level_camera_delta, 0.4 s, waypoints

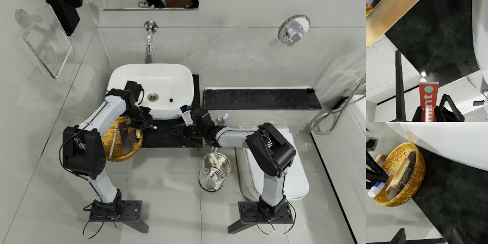R -51 797 486, -83 47 31, 55 58 60, 52. L -153 764 490, 40 91 7, 38 -24 90, 13. Camera 905, -1 83 56, 100 1 0

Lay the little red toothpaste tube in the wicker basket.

R502488502525495508501 L450500470499528518487
